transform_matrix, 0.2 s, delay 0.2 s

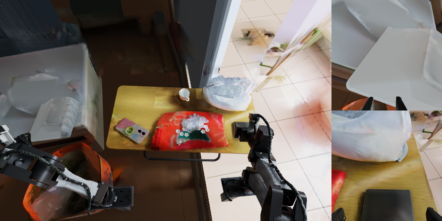R 267 -366 72, 86 -11 -50, -12 -99 2, 92. L 283 688 119, 85 9 -52, 31 -88 35, 26. Camera -141 48 968, 51 -2 -86, -8 -100 -2
right matrix: 0.494 -0.115 0.862 0.267 -0.037 -0.993 -0.112 -0.366 0.868 0.024 -0.495 0.072; gripper: 0.092
left matrix: 0.431 0.313 0.846 0.283 0.457 -0.884 0.094 0.688 0.778 0.346 -0.524 0.119; gripper: 0.026

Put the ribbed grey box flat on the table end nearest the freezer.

right matrix: 0.586 -0.011 0.810 0.279 0.020 -0.999 -0.028 -0.327 0.810 0.032 -0.585 0.115; gripper: 0.093
left matrix: 0.282 0.328 0.901 0.283 0.626 -0.775 0.086 0.697 0.727 0.540 -0.424 0.104
